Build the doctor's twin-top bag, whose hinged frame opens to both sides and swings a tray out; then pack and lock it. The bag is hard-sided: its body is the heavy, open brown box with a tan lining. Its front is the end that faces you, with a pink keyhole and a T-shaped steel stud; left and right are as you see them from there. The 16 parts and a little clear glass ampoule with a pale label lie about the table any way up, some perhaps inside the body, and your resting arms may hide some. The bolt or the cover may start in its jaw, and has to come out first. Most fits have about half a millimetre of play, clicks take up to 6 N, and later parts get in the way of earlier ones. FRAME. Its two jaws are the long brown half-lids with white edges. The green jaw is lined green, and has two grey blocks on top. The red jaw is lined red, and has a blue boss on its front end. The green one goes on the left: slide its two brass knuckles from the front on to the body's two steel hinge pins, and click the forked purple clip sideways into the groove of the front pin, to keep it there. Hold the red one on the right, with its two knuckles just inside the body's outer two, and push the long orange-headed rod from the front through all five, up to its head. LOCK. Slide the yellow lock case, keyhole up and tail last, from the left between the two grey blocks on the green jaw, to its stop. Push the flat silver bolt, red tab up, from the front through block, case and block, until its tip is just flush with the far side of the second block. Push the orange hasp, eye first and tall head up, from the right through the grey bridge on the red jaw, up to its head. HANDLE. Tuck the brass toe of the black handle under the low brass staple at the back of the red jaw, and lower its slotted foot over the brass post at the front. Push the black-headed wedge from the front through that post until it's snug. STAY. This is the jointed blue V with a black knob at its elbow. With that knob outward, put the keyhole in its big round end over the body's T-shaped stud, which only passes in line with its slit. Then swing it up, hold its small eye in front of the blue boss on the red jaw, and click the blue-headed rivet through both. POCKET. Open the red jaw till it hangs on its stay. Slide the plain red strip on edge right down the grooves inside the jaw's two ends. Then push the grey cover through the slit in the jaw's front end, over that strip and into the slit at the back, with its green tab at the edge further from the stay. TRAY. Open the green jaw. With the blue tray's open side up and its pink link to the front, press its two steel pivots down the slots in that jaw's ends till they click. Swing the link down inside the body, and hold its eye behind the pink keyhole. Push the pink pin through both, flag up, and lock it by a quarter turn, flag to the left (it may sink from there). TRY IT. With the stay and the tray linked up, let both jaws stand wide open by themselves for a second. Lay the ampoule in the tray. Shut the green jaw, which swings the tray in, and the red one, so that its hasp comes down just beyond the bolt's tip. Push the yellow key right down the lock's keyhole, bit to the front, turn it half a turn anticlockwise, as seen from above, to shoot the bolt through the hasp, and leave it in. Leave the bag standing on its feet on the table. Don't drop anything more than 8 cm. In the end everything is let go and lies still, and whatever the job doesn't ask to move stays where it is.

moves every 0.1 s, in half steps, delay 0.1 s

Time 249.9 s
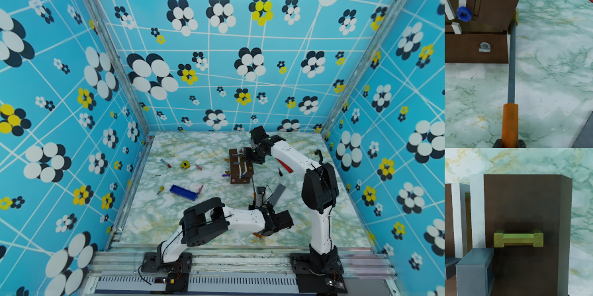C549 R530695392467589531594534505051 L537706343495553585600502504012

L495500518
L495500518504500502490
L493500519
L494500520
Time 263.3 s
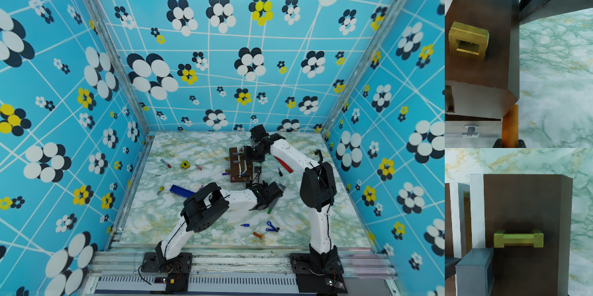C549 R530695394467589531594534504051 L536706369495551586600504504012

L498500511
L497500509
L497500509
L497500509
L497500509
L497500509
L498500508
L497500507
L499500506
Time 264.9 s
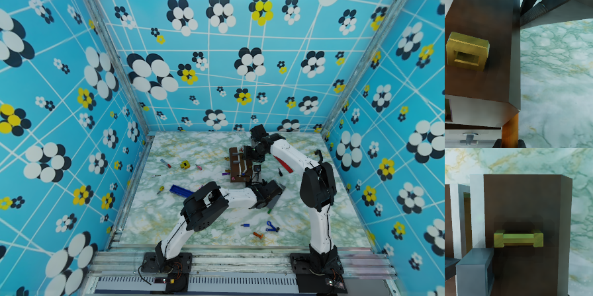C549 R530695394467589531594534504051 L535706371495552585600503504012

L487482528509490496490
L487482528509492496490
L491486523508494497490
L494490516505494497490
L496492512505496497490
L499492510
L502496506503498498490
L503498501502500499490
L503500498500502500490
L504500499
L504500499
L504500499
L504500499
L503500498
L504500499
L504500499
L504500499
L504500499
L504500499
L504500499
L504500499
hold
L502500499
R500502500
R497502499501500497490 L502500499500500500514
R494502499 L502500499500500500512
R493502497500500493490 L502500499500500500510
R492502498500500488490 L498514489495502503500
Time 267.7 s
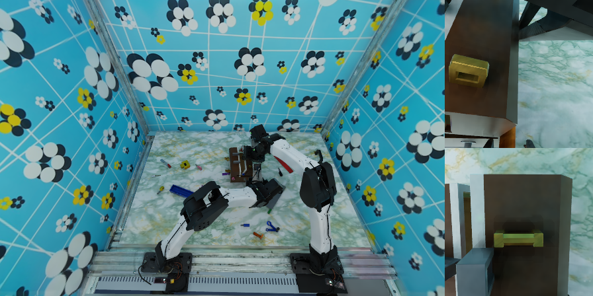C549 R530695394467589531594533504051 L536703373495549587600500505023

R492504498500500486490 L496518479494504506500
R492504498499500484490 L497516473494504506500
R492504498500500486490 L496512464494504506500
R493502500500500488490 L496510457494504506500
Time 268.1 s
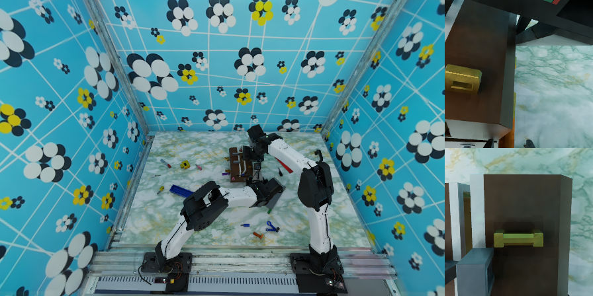C549 R529696394473591531596527504051 L536703373495549587600500505023

R494502499499500491490 L493508457494502506500
R494502499500500493490 L494504454492504505500
R496502501 L494502454492504505500
R496502501 L493498452492504505500
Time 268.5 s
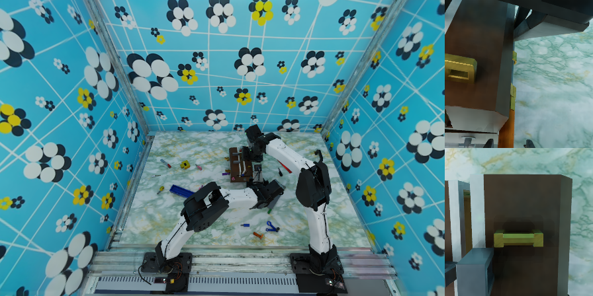C549 R529696394475592532597525504051 L536704371494549587600501506023

R496502501 L493496452493504504500
R496502501 L492496455493504504500
R494502499 L489500462493504504500
R496500501 L488502467492504505500
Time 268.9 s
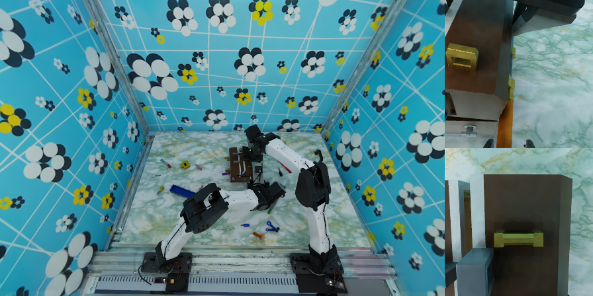C549 R529696394476592532597524505051 L537703368495549587600501506023

R496500501 L489504469492504505500
L490504471492504505500
L490502471493504504500
L493502471493504504500
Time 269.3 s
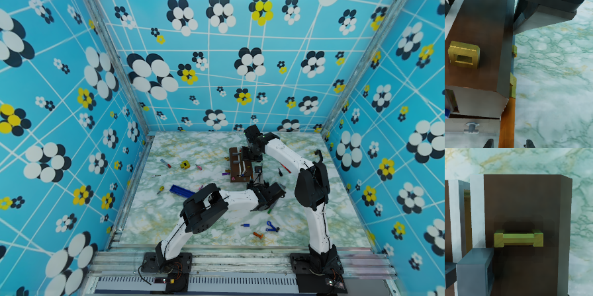C549 R529696394477592532597522505051 L536703368494549587600501506023

L493502471493504504500
L493502471493504504500
L493502471493504504500
L493502471493504504500
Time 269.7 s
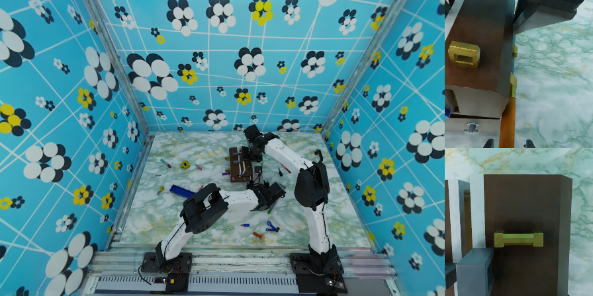C549 R529696394478592531597522505051 L536703368494549587600501506023

L494502476493504504500
L496504483495502503500
L497506492
L498508494
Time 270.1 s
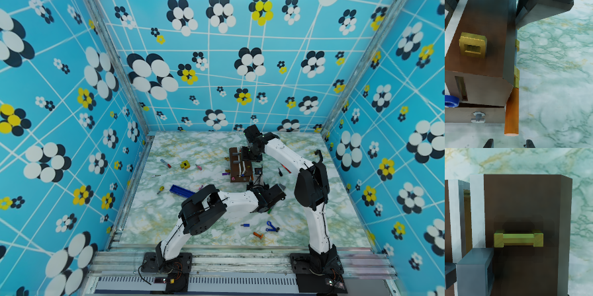C549 R529696394478592531597522505051 L536702365494550586600503505023

L499506496
L499506496
L501506497
L501504497
L502506496
L501506497
L501504497
L502504496
L502504496
L502504496
L502504496
R500500500500500500514 L502504496
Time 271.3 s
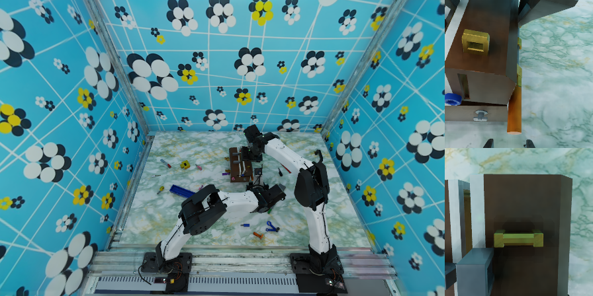C549 R529696394478592531597522504051 L535702365494551586600504505023

R500502500500500500506 L502504496
R500502500500500500505 L502504499
R502496503
R504494502
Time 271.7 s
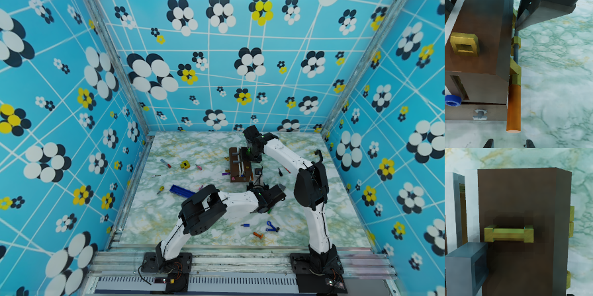C549 R528697393477593530597523504057 L535702364494551586600504505023

R505494504
R505496504
R505494504
R504494502
R505496504
R505496504
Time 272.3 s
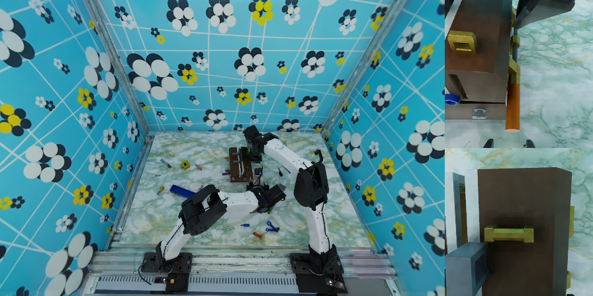C549 R528697393477593530597523504057 L536703364494551586600503505023

R505496504
R505494504
R504496502
R504496502
R504496502
R505496504
R504496502
R504496502
R504496502
R504496502
R504496502
R504496502
R504496502
R504496502
R504496502
R504496502
R504496502
R504496502
R503488501
R503480498
R505472497
R505464497
R505456497
R504450495
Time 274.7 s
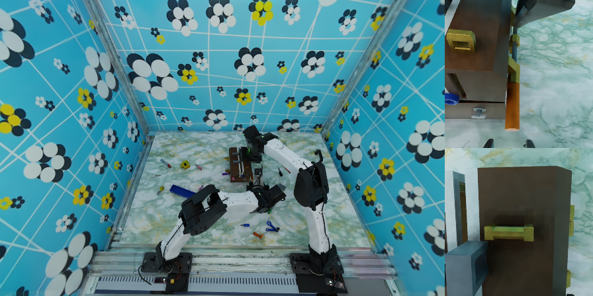C549 R529696392478593529597522504057 L536703364494552586600503504023

R506448498
R508444502
R507448503507502503500
R505456504507502503500
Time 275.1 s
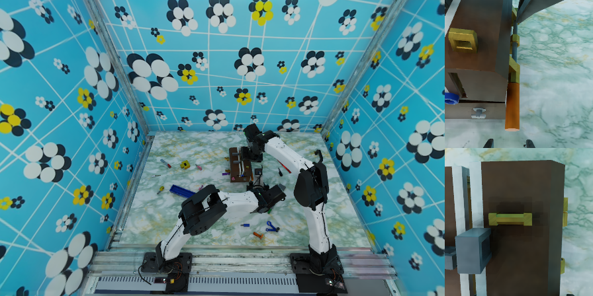C549 R529694391478594528598521504057 L536703364494552586600503504023

R504462507507502503500
R504460507507502503500
R504460507507502503500
R504462507507502503500
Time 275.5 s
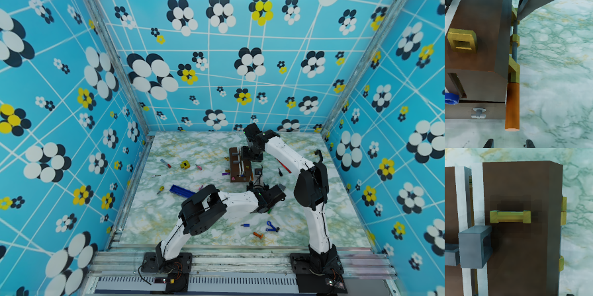C549 R529693391479594528598521504057 L536703364494552586600503504023

R504464507507502503500
R503464508507502503500
R503464508507502503500
R503464508507502503500
R503466508507502503500
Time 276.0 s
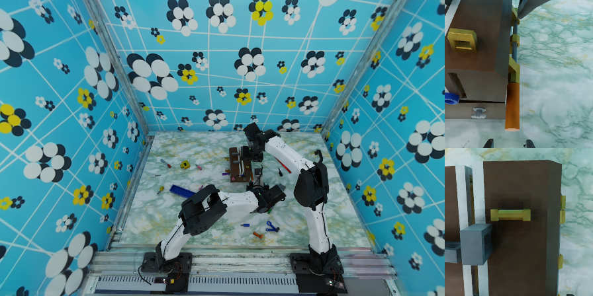C549 R529693391479594528598521504057 L536703364494552586600503504023

R503466508508502504500
R503466508508502504500
R503466508508502504500
R503466508508502504500
R503466508508502504500
R503468508507502503500
R500472507507500503500
R499482506
